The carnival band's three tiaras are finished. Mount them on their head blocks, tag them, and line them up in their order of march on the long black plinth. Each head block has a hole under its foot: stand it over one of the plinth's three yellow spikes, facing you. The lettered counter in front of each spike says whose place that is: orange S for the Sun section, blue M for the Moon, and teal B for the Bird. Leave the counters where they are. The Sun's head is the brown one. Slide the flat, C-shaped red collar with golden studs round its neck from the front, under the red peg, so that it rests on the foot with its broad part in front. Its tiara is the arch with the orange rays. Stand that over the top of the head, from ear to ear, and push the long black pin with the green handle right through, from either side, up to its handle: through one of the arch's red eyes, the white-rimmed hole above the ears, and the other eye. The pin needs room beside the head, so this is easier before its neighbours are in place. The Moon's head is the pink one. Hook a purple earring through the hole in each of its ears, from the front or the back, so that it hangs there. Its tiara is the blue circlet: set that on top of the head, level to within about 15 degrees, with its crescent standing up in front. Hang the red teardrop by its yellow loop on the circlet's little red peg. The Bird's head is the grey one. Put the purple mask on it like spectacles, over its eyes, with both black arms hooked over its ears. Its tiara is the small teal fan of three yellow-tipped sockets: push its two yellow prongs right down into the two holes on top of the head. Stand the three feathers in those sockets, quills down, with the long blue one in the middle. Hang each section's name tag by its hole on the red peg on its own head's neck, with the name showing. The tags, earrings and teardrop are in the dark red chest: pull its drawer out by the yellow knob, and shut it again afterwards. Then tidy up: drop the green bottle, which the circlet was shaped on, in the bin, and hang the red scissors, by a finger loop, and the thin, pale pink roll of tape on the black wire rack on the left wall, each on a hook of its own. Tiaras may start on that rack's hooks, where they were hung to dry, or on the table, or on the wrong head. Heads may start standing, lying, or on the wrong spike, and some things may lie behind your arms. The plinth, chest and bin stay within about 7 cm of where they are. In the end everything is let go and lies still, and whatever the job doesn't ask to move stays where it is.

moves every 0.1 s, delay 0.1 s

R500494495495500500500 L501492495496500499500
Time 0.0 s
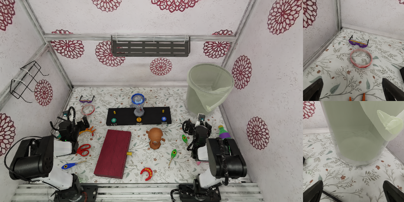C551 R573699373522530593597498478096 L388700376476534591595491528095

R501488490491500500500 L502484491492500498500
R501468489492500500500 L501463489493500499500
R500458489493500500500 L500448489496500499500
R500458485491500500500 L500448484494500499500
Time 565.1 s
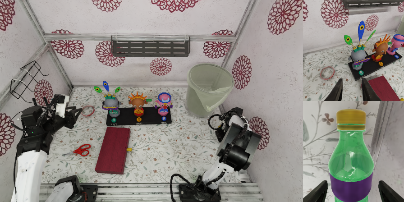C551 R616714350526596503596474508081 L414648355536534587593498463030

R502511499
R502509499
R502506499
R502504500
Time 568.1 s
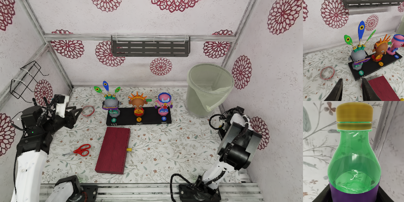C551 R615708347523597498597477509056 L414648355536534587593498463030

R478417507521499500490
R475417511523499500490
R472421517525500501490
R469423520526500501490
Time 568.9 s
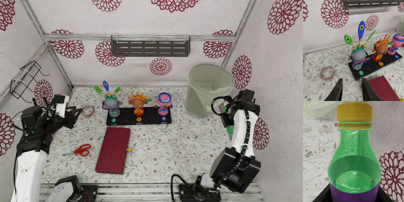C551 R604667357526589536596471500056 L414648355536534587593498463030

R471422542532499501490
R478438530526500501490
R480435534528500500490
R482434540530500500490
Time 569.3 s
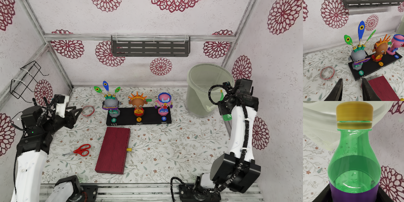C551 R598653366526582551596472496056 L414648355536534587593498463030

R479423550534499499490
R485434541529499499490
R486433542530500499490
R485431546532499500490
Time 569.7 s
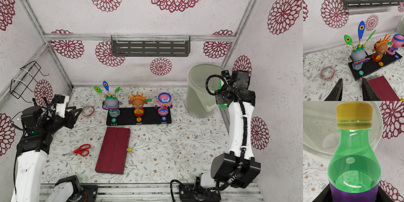C551 R594642378525571565596473493056 L414648355536534587593498463030

R486437539528499499490
R486431544532499499490
R487425548535499499490
R488431540532499499490
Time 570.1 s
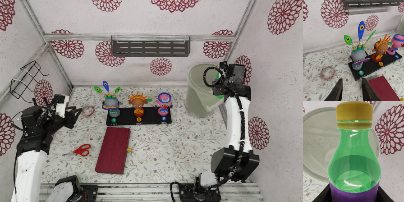C551 R591635391525560576596474490056 L414648355536534587593498463030

R489434540533498499490
R490437537533499499490
R490437540534498499490
R489453538531498499490
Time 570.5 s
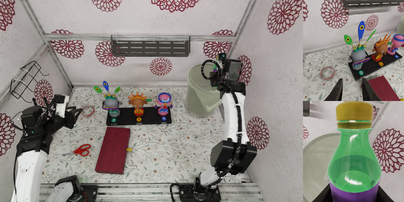C551 R590629403524546586596475486056 L414648355536534587593498463030

R490465532528497500490
R491471525526498500490
R492464518524498500490
R491461510521498500490
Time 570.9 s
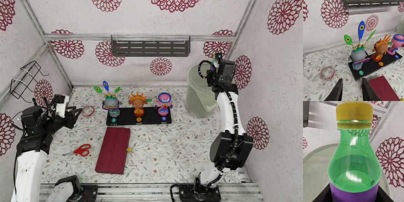C551 R590635412524538589596476485056 L414648355536534587593498463030

R490460503518498500490
R490464499516498500490
R490466498514498500490
R490465497514498500490
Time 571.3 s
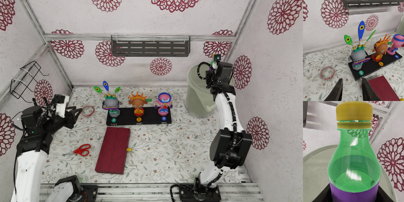C551 R590638413524537590596477484056 L414648355536534587593498463030

R489462497515498500490
R489463497514498500490
R490462496514498500490
R490458496515498500490
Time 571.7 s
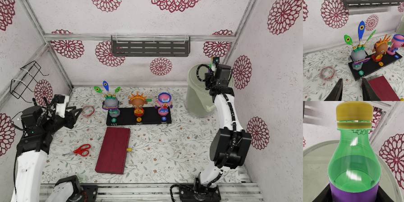C551 R590641413523538589596477485056 L414648355536534587593498463030

R490456496515498500490
R490454496516498500490
R490451497516498500490
R490451497516498500490
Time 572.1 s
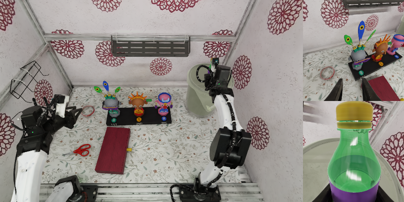C551 R590642413523539589596477485056 L414648355536534587593498463030

R490451496516498500490
R490451496516498500490
R491453496515498500490
R493460496513499499490
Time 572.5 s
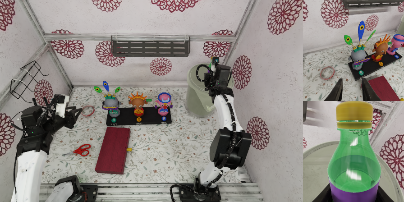C551 R588637413523533591596478484056 L414648355536534587593498463030

R496474499509499500490
R499489502504499500490
R500500503
R501503502
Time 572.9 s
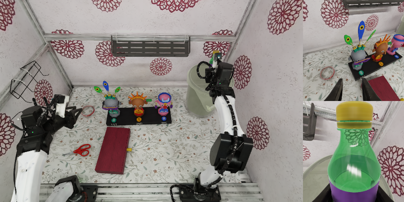C551 R587629412522525594596479483056 L414648355536534587593498463030

R501503502
R501503502
R501503502
R501505502
R502507502
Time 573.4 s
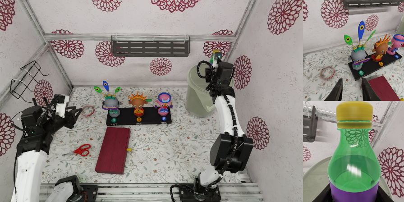C551 R587628412522524595596479483056 L414648355536534587593498463030

R502508502
R501507501
R500505500
R500503499
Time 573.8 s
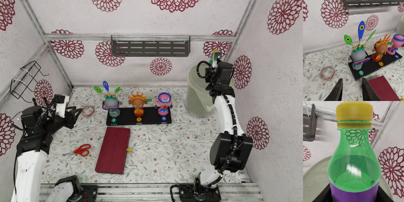C551 R587629413522525594596479483056 L414648355536534587593498463030

R500503499
R500502499499500500526
R500502499499500500526
R500502499499501500518
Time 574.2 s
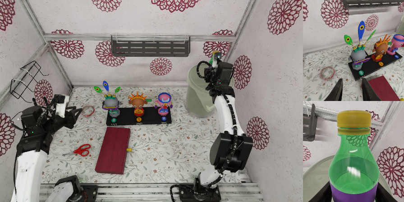C551 R587629413522525594596479483080 L414648355536534587593498463030

R500502499
R500502499
hold
hold
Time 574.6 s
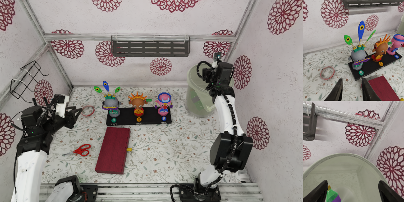C551 R587630412522526594596479483081 L414648355536534587593498463030

hold
hold
hold
hold
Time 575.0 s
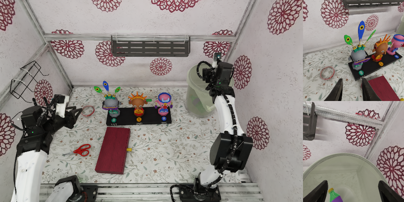C551 R587630412522526594596479483081 L414648355536534587593498463030

R499499492 L501509496496505505500
R498498484 L501518492492510510500
R495497475 L500526488488514515500
R491490469500499500500 L498529486487517517500
R486487462501495501500 L499530484488517516500
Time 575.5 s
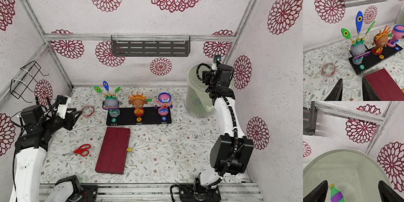C551 R586631408522528593596479484081 L413653354538546580589505455030

R481489458500492502500 L500530483488516515500
R479497459499490503500 L502525483490515513500
R476503461498487504500 L501522485491514512510
R474509462498486505500 L499523486491513512510
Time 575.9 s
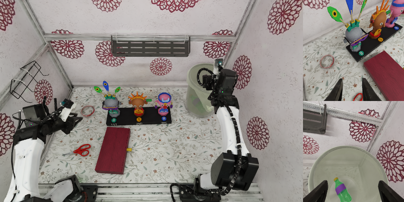C551 R581628395515528595598481490081 L412661351541559569581511443034

R472514461497484506500 L497524486490512512505
R480510473498488505500 L498517488492509509500
R479510474498488505500 L497517488492508509510
R476514474498486505500 L496518487491509510510
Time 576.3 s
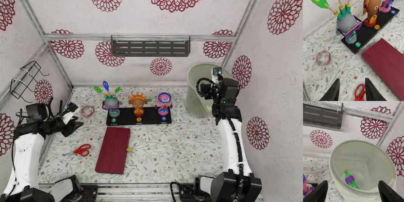C551 R574630385503529596599485502081 L411666349541568561574514434044

R472522467496484506500 L495522487490510512506
R479514475498487505500 L496518489491508509500
R478512475498487505500 L497518488491508509520
R476515474498486505500 L496519487491508510520
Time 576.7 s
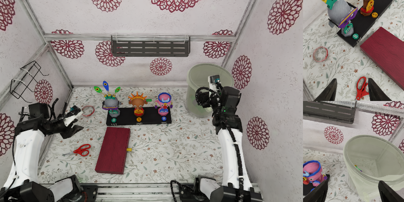C551 R568635376491531594599489513081 L409671347539575553567517428058

R472522467496484506500 L495522486489509511511
R478517474497487505500 L497518488491508508500
R478515473497486505500 L497519486490509509510
R476517471497485505500 L497521485489510511510
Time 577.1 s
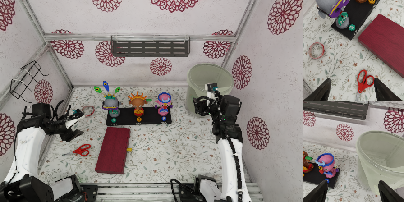C551 R562639368478532592597495525081 L407676345535582546560518422074

R475520469496484505500 L497523485488510511506
R479516471497486505500 L495528483486511513514
R484512477498489504500 L493533481484513515514
R490510485498492503500 L492538478483514517507
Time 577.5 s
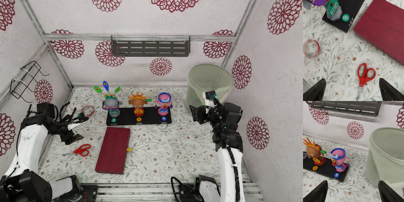C551 R557643360467533589594499535081 L406681344528589536550519415092

R492509491497494502500 L492542476481515518500
R495507495498495501500 L491545475481515519500
R496506497498496501500 L490544477481515519500
R497505497498497501500 L491533481486511514500
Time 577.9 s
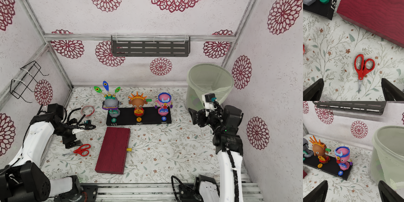C551 R556643358464533588593500538081 L405693340516597520533514407092

R497506498498497501500 L492529484488509512500
R497505498 L493525485489507510500
R498504499 L496527484488507509500
R499504500 L496525484488507508500
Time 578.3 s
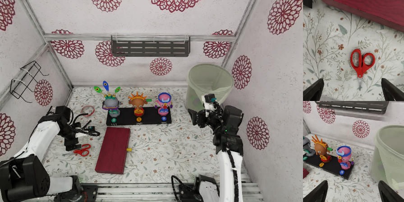C551 R555644357462533586592501540081 L403699339507599512525510404092

R500502500 L497519485490505507500
L498516485491504505500
L499515484491504504500
L499516483490503503500
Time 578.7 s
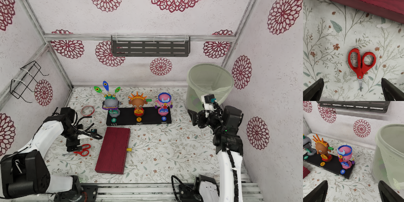C551 R555645357462534586592502540081 L402703339502600510520509402092

L500517482489503503500
L500516482489503503500
L501514482490503503500
L500511483491503502500
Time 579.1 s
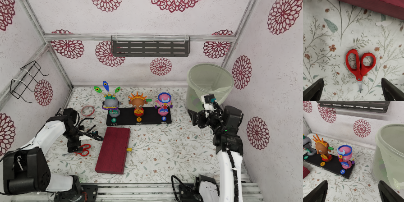C551 R555645357462534586592502540081 L402706339500600507518506402092

L500509483492502501500
L500508483492501501500
L500508483492501501500
L500507483492501501500
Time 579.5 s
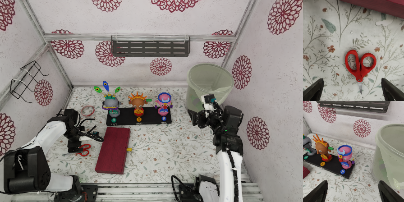C551 R555645357462534586592502540081 L402706339500600507517507402092

L500507483492501500500
L500506485492501500500
L500504488494501500500
L500502492496501500500
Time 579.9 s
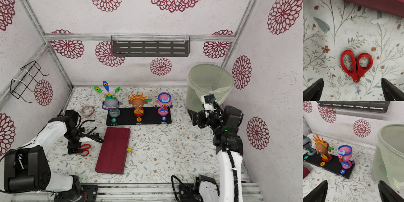C551 R555645357462534586592502540081 L402708336499600502517502401092

L500500496
hold
hold
hold
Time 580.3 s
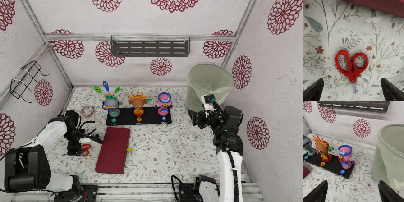C551 R555645357462534586592502540081 L402708335499600500516500401092

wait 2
L500509505502498500500
L500517507503497500500
L500522509504496500500
L499521508503496500500
